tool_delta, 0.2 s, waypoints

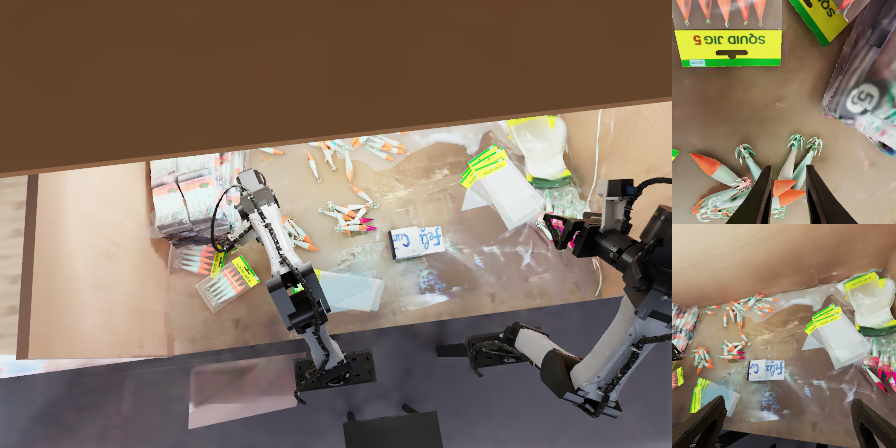R 452 825 254, -29 66 69, 95 28 13, 93. L -201 1163 317, -20 98 -3, -61 -10 78, 26. Camera 1239, 0 96 28, 100 0 0

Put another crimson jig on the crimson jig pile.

R500500500500500500500 L510518493493503499501
